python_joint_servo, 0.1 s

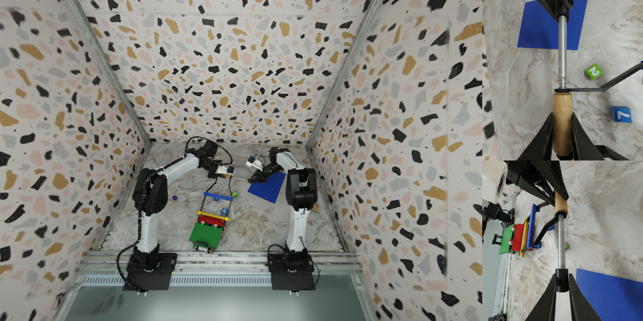R joints 6 122 95 -70 -51 -61, 370 -135 107, -15 76 -63, 85 -23 -47, 17. L joints -29 120 99 -45 24 75, 404 12 106, 13 -54 -83, -93 23 -30, 24. Camera -133 -52 872, 64 -3 -76, 0 -100 4
right.servo_j([0.105, 2.123, 1.666, -1.228, -0.887, -1.058])
right.gripper.move(0.017)
left.servo_j([-0.498, 2.094, 1.722, -0.786, 0.426, 1.313])
left.gripper.move(0.024)

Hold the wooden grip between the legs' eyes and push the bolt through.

right.servo_j([0.105, 2.123, 1.666, -1.228, -0.887, -1.061])
right.gripper.move(0.000)
left.servo_j([-0.506, 2.092, 1.722, -0.781, 0.430, 1.311])
left.gripper.move(0.000)
